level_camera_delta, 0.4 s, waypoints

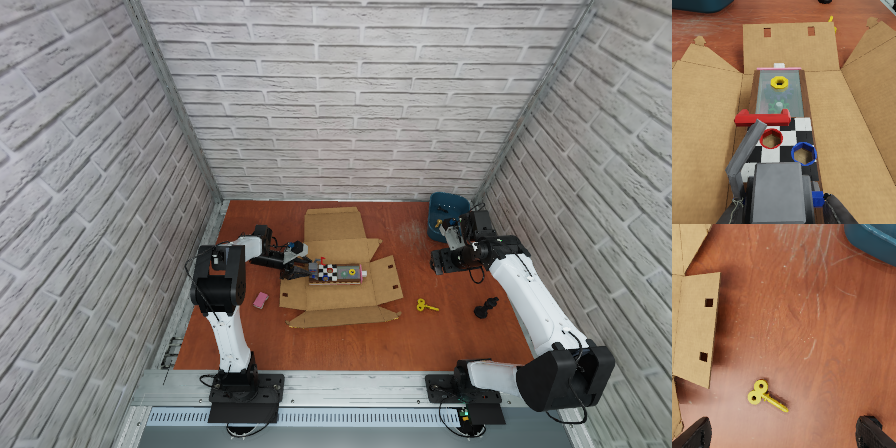R 335 698 424, -8 91 41, 98 0 18, 85. L -86 814 470, 90 43 3, 3 0 -100, 42. Camera 901, 1 78 63, 100 -1 0

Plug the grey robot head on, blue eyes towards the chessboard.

R500500500500500500501 L503500504502499500499
